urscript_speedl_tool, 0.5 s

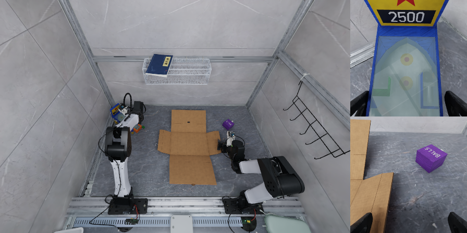R 345 831 481, 3 44 90, 100 -5 -1, 94. L -335 796 629, -65 64 42, 53 -1 85, 94. Camera 889, 1 77 64, 100 -1 0

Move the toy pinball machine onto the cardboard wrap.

speedl(in_tool([0.000, 0.000, 0.000, 0.00, 0.00, 0.00]), a=5) # right
rq_move(0) # right
speedl(in_tool([0.000, 0.000, 0.004, 0.00, 0.00, 0.00]), a=5) # left
rq_move(0) # left
